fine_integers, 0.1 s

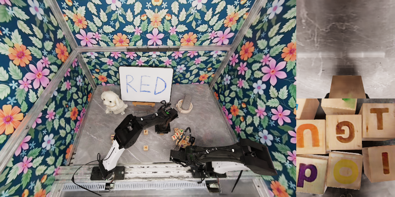R 104 -186 26, 39 -19 -90, -43 -90 1, 0. L 245 -40 34, -1 -1 -100, -1 -100 1, 29. Camera -100 61 875, 62 -1 -79, -2 -100 0
10400,-18597,2599,28942,-6518,6568,0,24481,-3955,3440,31331,-187,-229,2885

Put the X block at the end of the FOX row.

10401,-18593,2603,28946,-6520,6569,0,24553,-3349,2854,31529,-118,-148,0
